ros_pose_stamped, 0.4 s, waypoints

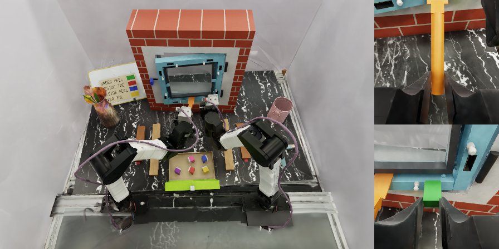R 439 -77 138, 100 3 -3, 3 -100 5, 24. L 350 27 99, 92 -19 -35, -19 -98 3, 17. Camera -179 -1 964, 52 3 -85, -1 -100 -4
right_pose: {position: {x: 0.4390, y: -0.0765, z: 0.1381}, orientation: {x: 0.717, y: 0.030, z: 0.697, w: 0.006}}
right_gripper: {position: 0.0237}
left_pose: {position: {x: 0.3505, y: 0.0269, z: 0.0986}, orientation: {x: 0.818, y: -0.069, z: 0.567, w: 0.069}}
left_gripper: {position: 0.0174}

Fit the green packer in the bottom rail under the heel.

right_pose: {position: {x: 0.4444, y: -0.0766, z: 0.1382}, orientation: {x: 0.716, y: 0.029, z: 0.698, w: 0.007}}
right_gripper: {position: 0.0000}
left_pose: {position: {x: 0.3505, y: 0.0269, z: 0.0986}, orientation: {x: 0.818, y: -0.069, z: 0.567, w: 0.070}}
left_gripper: {position: 0.0000}
